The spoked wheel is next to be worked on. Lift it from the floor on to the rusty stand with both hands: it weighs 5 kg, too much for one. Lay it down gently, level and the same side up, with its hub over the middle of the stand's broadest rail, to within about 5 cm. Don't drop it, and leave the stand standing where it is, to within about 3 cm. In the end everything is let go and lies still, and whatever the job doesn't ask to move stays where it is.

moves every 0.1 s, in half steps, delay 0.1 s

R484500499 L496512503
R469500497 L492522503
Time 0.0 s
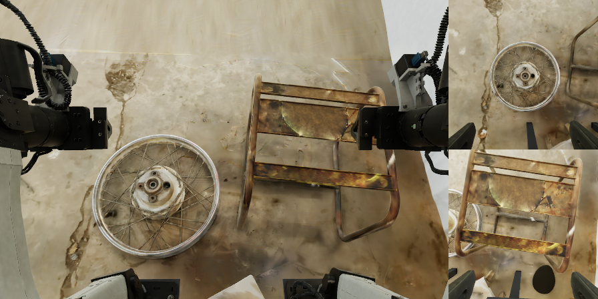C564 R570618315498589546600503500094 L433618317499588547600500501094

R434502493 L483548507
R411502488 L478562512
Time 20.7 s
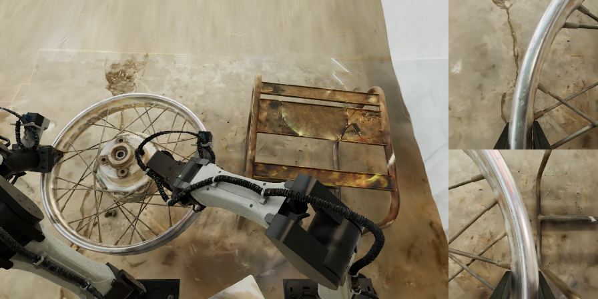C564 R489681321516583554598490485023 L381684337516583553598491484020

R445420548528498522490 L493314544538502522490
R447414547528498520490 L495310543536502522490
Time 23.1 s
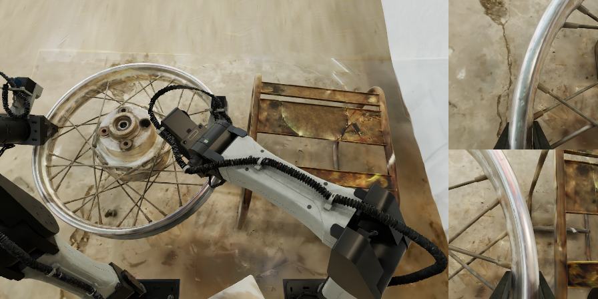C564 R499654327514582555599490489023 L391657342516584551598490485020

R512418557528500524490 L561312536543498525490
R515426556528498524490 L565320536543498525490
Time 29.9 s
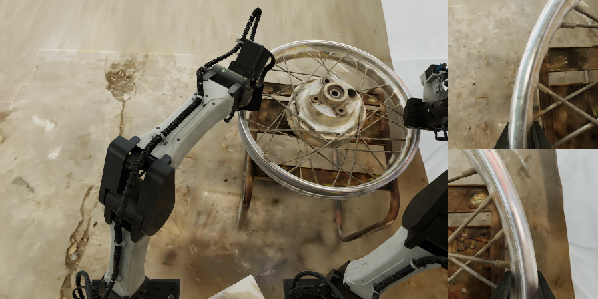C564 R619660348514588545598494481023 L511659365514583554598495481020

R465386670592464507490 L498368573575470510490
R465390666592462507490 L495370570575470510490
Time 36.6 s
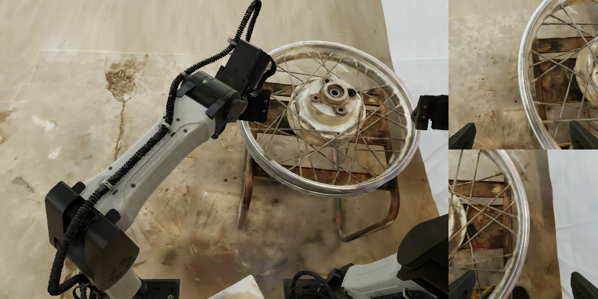C564 R615636334515586548598492484093 L506639347515579559598497479093

L504496501
L504496501
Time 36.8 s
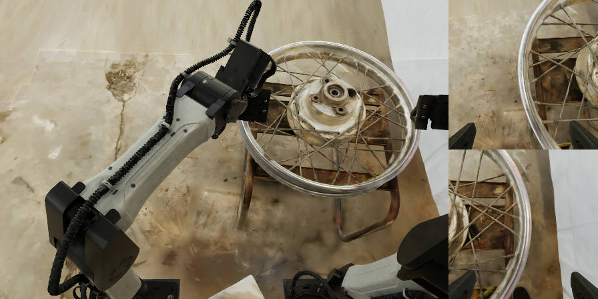C564 R615636334514586549598493484093 L506639347515579559598497479093

L504498501
L504498501
L504496501
L502496502
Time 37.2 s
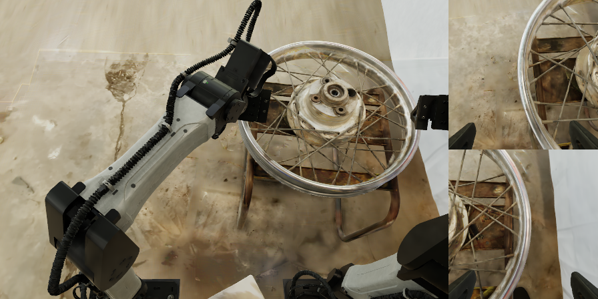C564 R615636334514586549598493484093 L507639347515579559598497479093

L502498502
L502498502
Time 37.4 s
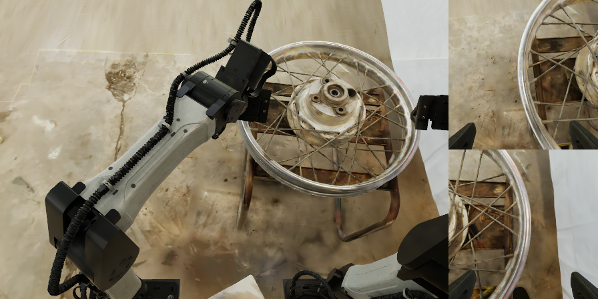C564 R615636334514586548599493484093 L507639347515579559598498479093

L502498502
L502498502
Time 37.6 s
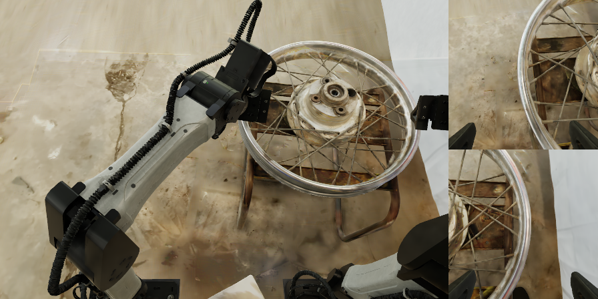C564 R615636334514586548599493485093 L507639347515579559598498479093

L502498502
L502498502
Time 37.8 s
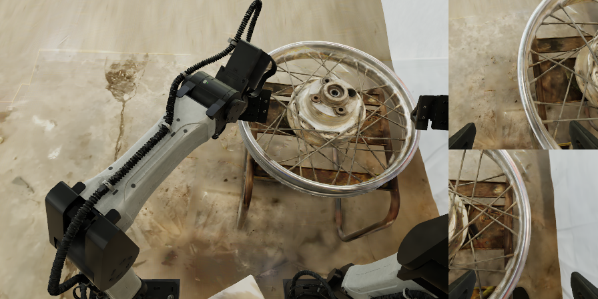C564 R615636334514586548599493485093 L507639347515579559598498479093

L502498502
L502498502
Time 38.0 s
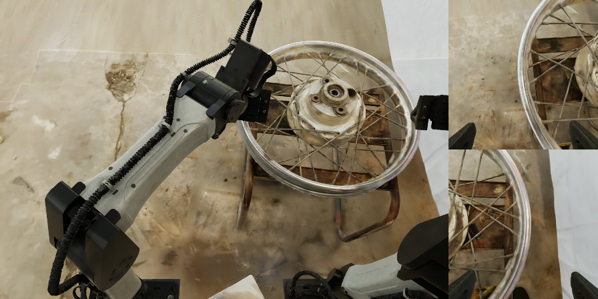C564 R615636334514586548599493485093 L507639347515579559598498479093

L502498502
hold
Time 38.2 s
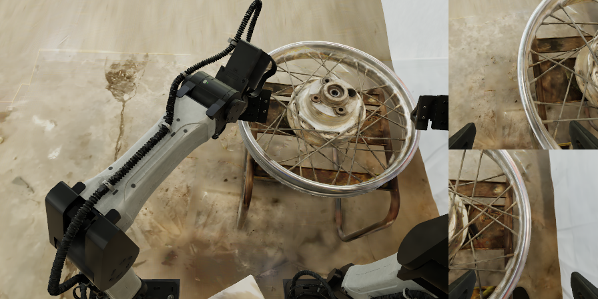C564 R615636334514586548599493485093 L507639347515579559598498479093

hold
hold
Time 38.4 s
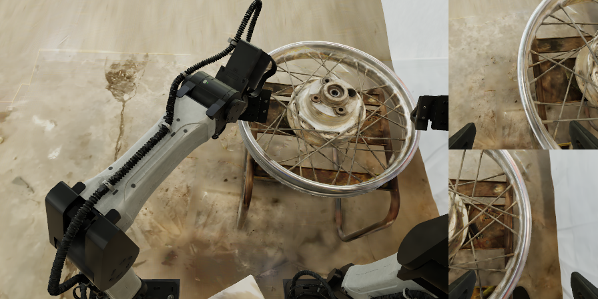C564 R615636334514586548599493485093 L507639347515579559598498479093

done
